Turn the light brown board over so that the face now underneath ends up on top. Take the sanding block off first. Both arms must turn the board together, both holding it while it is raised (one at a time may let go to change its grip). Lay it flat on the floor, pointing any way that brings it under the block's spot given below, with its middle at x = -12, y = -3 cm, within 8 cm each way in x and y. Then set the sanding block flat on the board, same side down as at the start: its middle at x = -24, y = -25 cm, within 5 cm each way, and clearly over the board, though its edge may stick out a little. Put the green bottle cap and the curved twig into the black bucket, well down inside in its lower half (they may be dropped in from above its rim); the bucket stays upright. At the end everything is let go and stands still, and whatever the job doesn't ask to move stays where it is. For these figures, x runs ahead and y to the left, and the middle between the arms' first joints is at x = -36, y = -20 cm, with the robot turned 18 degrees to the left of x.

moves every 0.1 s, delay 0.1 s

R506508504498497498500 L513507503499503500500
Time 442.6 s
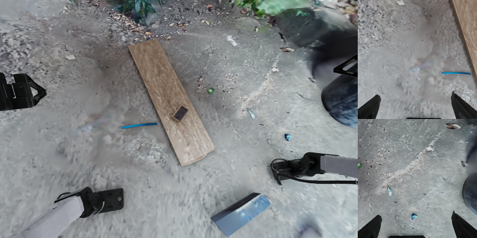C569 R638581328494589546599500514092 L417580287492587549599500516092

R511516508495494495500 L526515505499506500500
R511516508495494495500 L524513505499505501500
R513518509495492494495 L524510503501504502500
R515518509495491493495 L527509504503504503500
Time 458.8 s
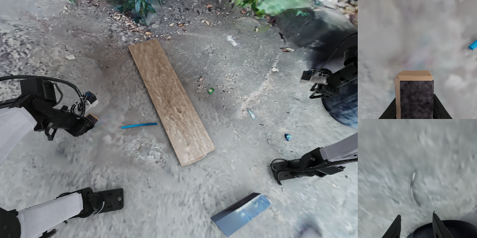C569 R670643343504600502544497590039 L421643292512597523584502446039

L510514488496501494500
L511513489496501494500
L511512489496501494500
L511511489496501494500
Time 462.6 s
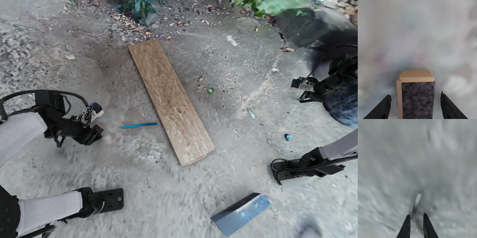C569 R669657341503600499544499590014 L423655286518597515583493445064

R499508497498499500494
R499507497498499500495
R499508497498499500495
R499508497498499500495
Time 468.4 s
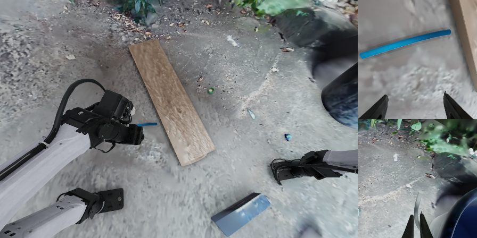C569 R673558341475555580593490536007 L470641279525596512597476492073

R515472493512501506500 L516495495499491496500
R516480494510499506500 L516495495499491496500
R521482493511500505500 L519494496499491496500
R531482490512501504500 L524494496499490496500
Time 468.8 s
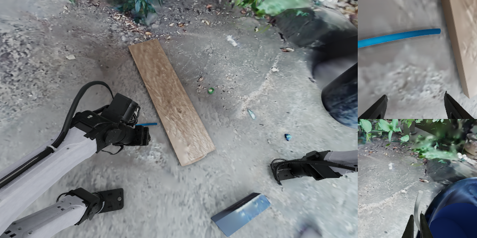C569 R682555339476547585595494530007 L475641277527596512596473499073

R519484493510500502500 L517494499500491496500
R518482494510499502500 L518493501500491496500
R522481493511499502500 L521492501500491496500
R531482490512501502500 L526492500499490496500
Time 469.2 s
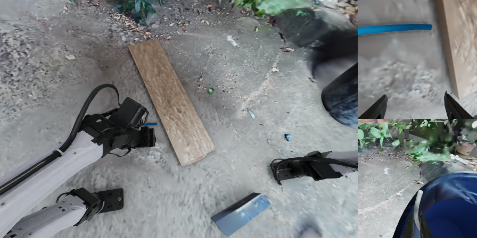C569 R695554336478539589597498525007 L481641275528595511596471507073

R520486493510500502500 L519492502500492496500
R519484493510500502500 L519492503500491496500
R522480493511500501500 L521493502501491496500
R532481491512501502500 L527493501500490496500
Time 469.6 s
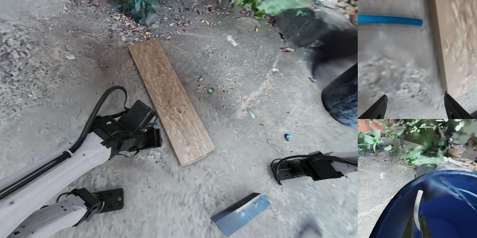C569 R705555334480534592598501521007 L487641275529595512594470513073

R522485494510500502500 L519493501500492496500
R521485494509500503500 L523495501500490496505
R521482493510501503500 L527495501500489495505
R519482493509501503500 L525496500500490496500
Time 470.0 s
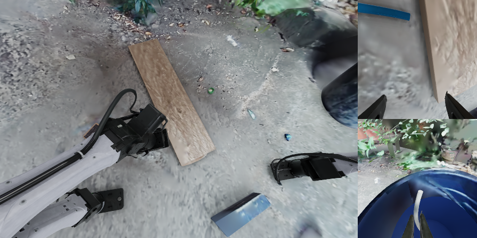C569 R718554332483525595598501517007 L495642273530594513592468521078

R513486494507501505500 L524497500499489496500
R507486497506499504500 L525498501499489496500
R504485497505499503500 L525498501499490496500
R501487497505499502500 L517496501500492496500
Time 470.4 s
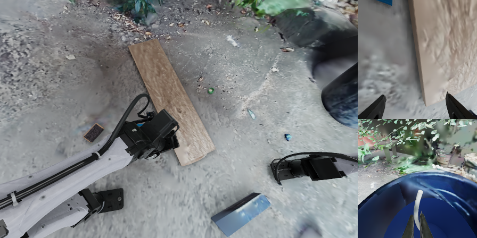C569 R724554330484521597599503515007 L501643273531594513590467528078

R497488498504499501500 L515495502501493496500
R494489498503498502500 L515496502501494496500
R491487498502498501500 L515497501500495497500
R492486498503498499500 L513497501500495497500
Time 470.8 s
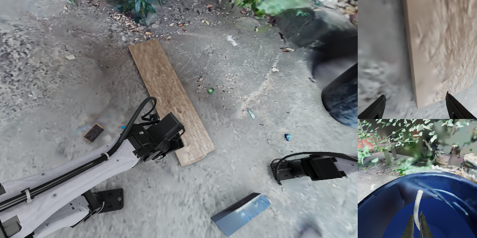C569 R725554330484520597599507515007 L505644272532594514587465534078

R494486499503499498500 L514495502501495497500
R495489499502499498500 L514495502501496497500
R494492498 L514495502501496497500
R495492498 L512495503501497497500
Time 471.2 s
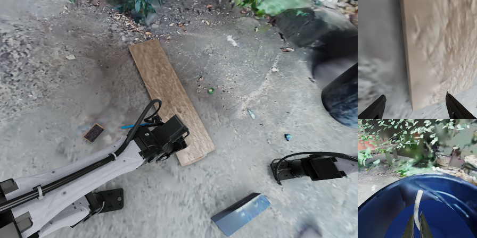C569 R724552330483518597599506516007 L508645271532594514586465538078

R497495499501500499540 L509494503502498497500
R498497499501500499540 L507493503502498498500
R498499500500500500529 L506493502
R497500499499500501510 L505493502
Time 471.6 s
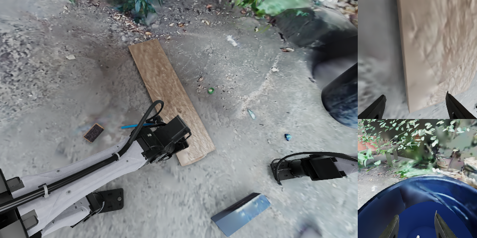C569 R724551330483517597599504516050 L509646272532594515585465539078

R497499499499500501505 L505493503
R499497500 L504494502
R500497500501500497500 L503495501
L502497500
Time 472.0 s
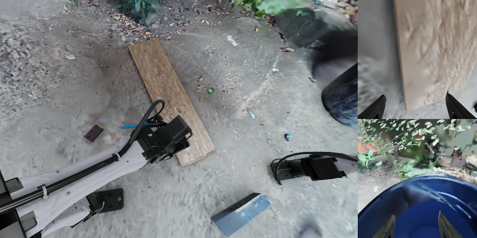C569 R724551330483517597598506516055 L510645272533593516584464540078

L501498500
L500498500
R500502500 L500498500
hold
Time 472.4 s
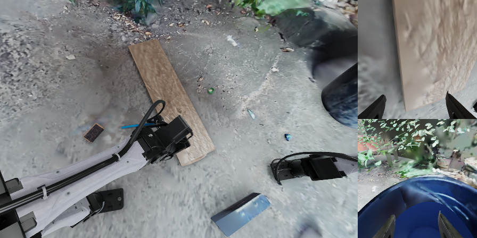C569 R724550330483517597599504516055 L510644272533593516584463540078

hold
hold
hold
hold
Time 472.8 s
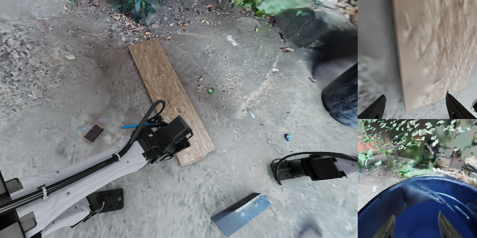C569 R724551330483517597599505516055 L510644272533593516584463540078

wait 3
R485500503499497500500 L500507500
R470500507499493499500 L500516500
R469499508499492498500 L498519498
R464497512500490495500 L493525494497500504500
R461497515501489493500 L492529492496500505500
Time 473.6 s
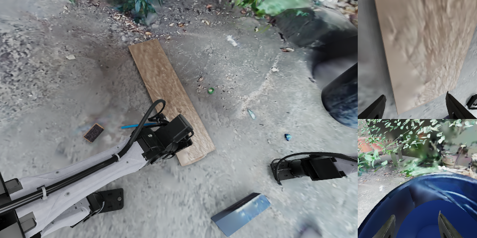C569 R717552330478519596597510520055 L513643274538590520582457538078

R455495516501487492500 L493531493496500505500
R461495512501489494500 L491530492495500506500
R464497513502490493506 L491527493495500506500
R463498513502491494506 L493524494495500506500
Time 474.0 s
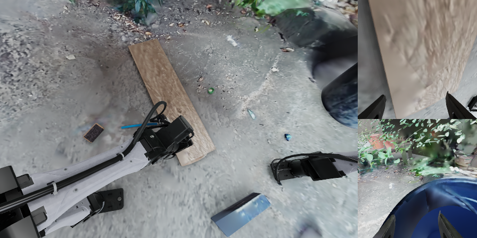C569 R704551333469520593595508530056 L514646274538590520582457538078

R454498514500490496500 L494523494495500505500
R462498511499492498500 L495521495496500505500
R464501511498492499500 L497517496496500504500
R465506513497491500500 L500514497497500504500
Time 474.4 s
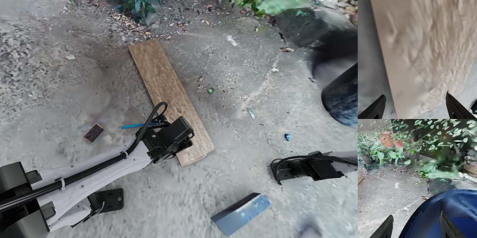C569 R690549336460520590592502540060 L514648274536591519583459538078

R459508515497489500500 L502512499497500503500
R468507512497491499500 L502510499497500503500
R467506511497491498500 L504508501498499502500
R464507511497489498500 L506507501498499502500
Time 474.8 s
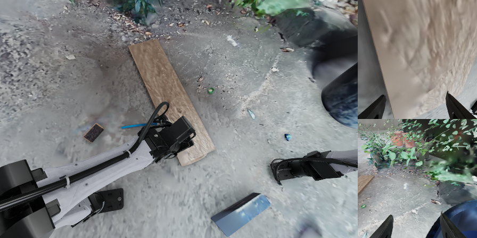C569 R679549339452521585587503549060 L515648275537591519583459538078

R457508512496486499500 L508506502498499502500
R466507510497489498500 L508506502
R468510508499490496506 L512504504498500499500
R465514505498489496506 L516502505499499498500
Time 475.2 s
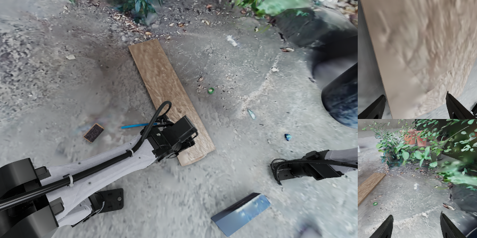C569 R666551342441523577580505560063 L515648275534592518584461539078

R458516504497488497500 L519501507499499497500
R468514504498490497500 L519500507500499497500
R471519500498490497500 L523499508500499496500
R469524497499489497500 L526497510501499495500
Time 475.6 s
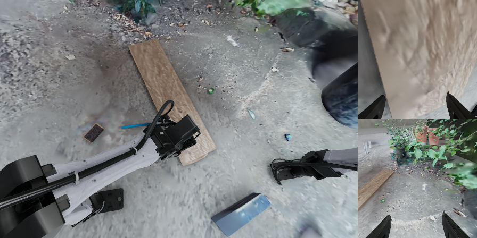C569 R654554341433524570573505568066 L517648276533593518583462540079

R464529496499487496500 L529496511501499494500
R474521498500491496500 L524496510501499495500
R476521496500491495505 L524497505501499495500
R474526493499490496505 L524499499501499496500
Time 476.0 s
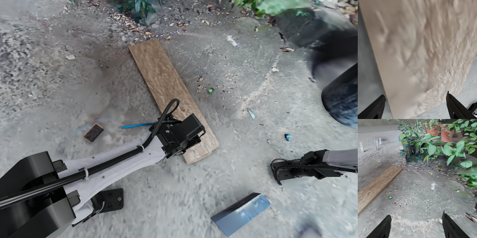C569 R645560339426526563565504575068 L521647277535592519582460541079

R468532491499488496500 L527500496501500497500
R478525494499491496500 L522502496
R478524494500491496500 L506511496497499501500
R474527492501489496500 L499515499497498503500
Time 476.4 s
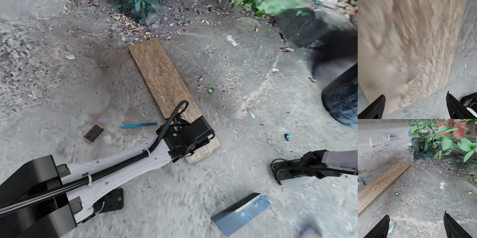C569 R637568336421528555558504581070 L529643276540589522580454539079

R468532490500487496500 L498515499497499503500
R478524494500490496500 L498515499497499503500
R478524494500490496500 L486515494496499505500
R474527492500489496500 L474511488496499506500
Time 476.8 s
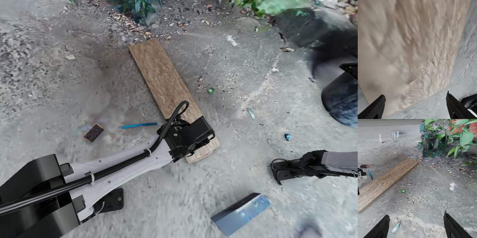C569 R629575333417529547550503587070 L528644276539589521580455540079

R468533489499488496500 L463508482495499508500
R478524492499491497500 L467505484496499506500
R478524491497491497505 L478502489499499502495
R474527491498490497505 L485502493501499499495
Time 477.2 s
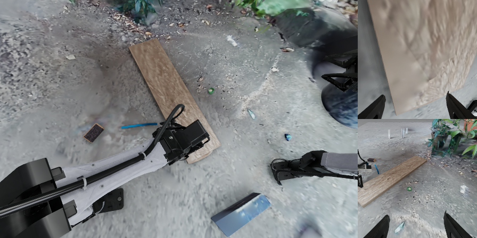C569 R621583330413530539541501591071 L522646272534592518582461542078

R468533488498488497500 L487503493501499497500
R478524491497491498500 L489501495
R478524491495492498500 L488501494501500498495
R475527491496490497500 L489501493502500496495
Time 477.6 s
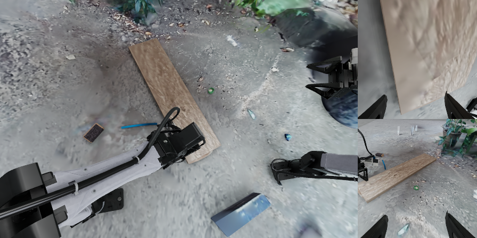C569 R612590326410532530530498595075 L521647271537591520581458542072

R468533487495488497500 L487502491502500495491
R478525491495492497500 L488502492501500497493
R478525490495493497505 L488503492501500497490
R475527489496491497505 L489503492502500496490
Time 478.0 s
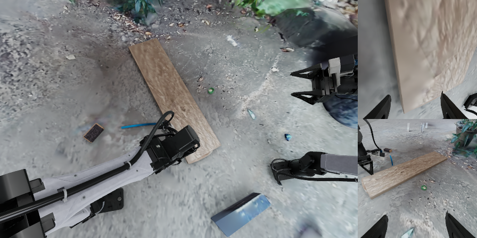C569 R604598323408534520520496598077 L519647270542588523578452540060

R468533485494489497500 L487503490502500495492
R478525489493493498500 L488503491
R478526489492493497500 L489503490501500497490
R475528489494492497500 L490504490501500496495
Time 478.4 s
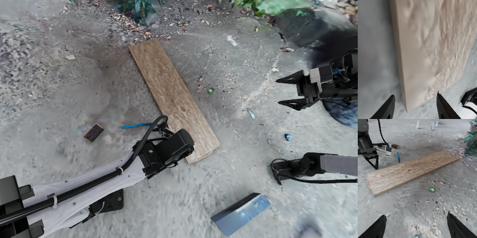C569 R596606319407535511510496599079 L518647269547584526575446539048

R469534486494489496500 L488504488502500496494
R479527489492493497500 L489504490
R479529490491493496500 L489504490501500497490
R475534490493492496500 L489504492502500496490
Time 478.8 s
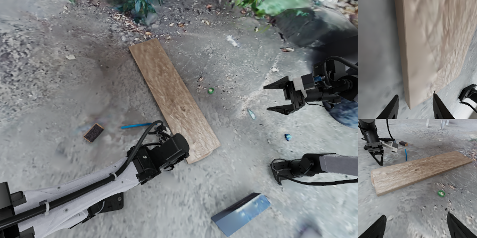C569 R589611316407537503501495600079 L517647267551582528572442537041

R469540486492490495500 L487505490502500496493
R479532488491493495500 L489505491
R480532488490493495505 L489505491501500498490
R476534489493492495505 L489505491502500496495
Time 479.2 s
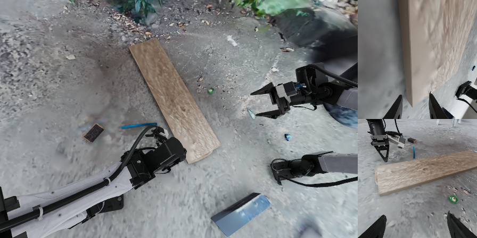C569 R581619312408538493491496599080 L516648266555578530569437536030

R470540485493490495500 L487505489502500495494
R480532487492493495500 L488506491
R480532487492493494500 L488506491501500498490
R476534488494492494500 L489505491502500497490
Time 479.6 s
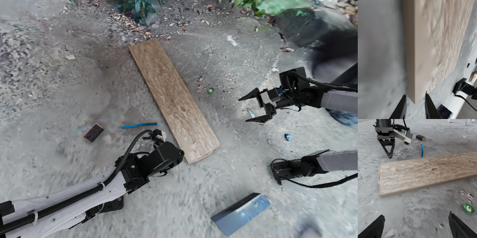C569 R572627309410539483480497598084 L515648265560573533565432534019

R472539485494490494500 L488506490502500497493
R480533488494493494500 L489506491
R483529490494495494505 L489506492501500498494
R484525492496495495505 L490505493501500498495
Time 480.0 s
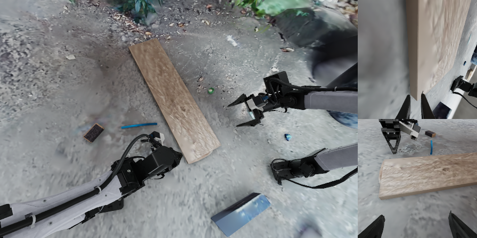C569 R565634305412541475472499596085 L514648263563570534562429532010

R484525491496495495500 L489506493501500498495
R485522493496495495500 L490506493
R487519496497496496500 L490506493
R488516498498497496500 L491505494501500500500
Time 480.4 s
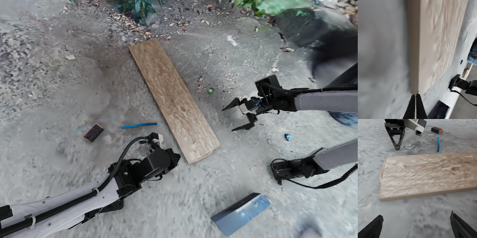C569 R562639302415542469467502594088 L513648262565568535560426531000

R488513500499497497500 L492505495
R487512501499497497500 L491505494501500500500
R487513501499497497500 L491506494
R488514500499497497500 L491506494500500500500
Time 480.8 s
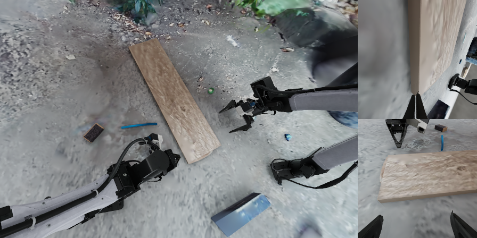C569 R559642301416543466464503593088 L513648262566566536559425530000

R490512501499498497500 L491505495
R492510502 L491505496
R493508502 L492505496
R493507502 L492505496
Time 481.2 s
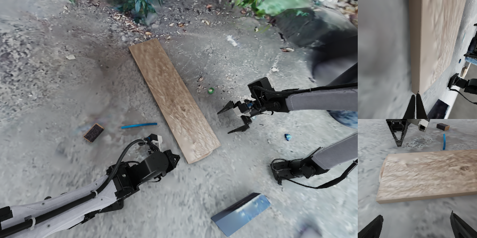C569 R559643301417543465463503593088 L512649261566566536558425530000

R493508502 L494504497
R495506502 L496502498
R498504501
R499502501
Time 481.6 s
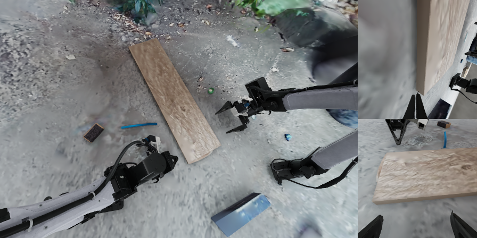C569 R557645301418544464462504593088 L510649260566566536559425530000

hold
hold
hold
hold
